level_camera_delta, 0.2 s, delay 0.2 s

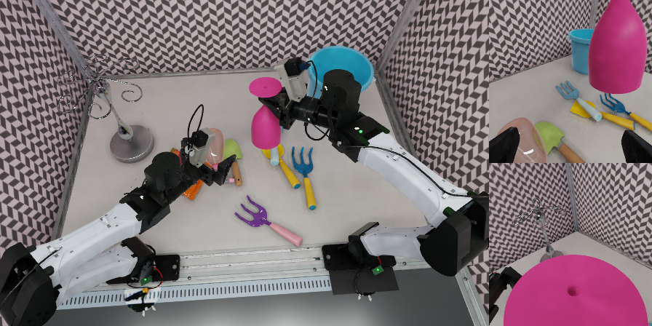R 42 541 476, -86 18 48, 51 15 85, 8. L -73 658 405, 62 20 76, 77 -1 -63, 92. Camera 874, -1 88 48, 100 1 0

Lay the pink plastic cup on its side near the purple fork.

R557537500464526482492 L500512499497500503501
